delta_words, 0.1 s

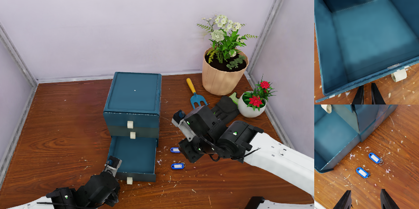R 95 618 349, -34 84 42, 77 -1 63, 38. L -149 742 279, 25 72 65, 92 3 -40, 12. Camera 776, 0 76 65, 100 0 0

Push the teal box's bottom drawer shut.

R left 2 up 13 tipaway 1 tipleft 1 close 1 L right 8 up 16 away 54 tipaway 11 ccw 6 tipright 4 close 1
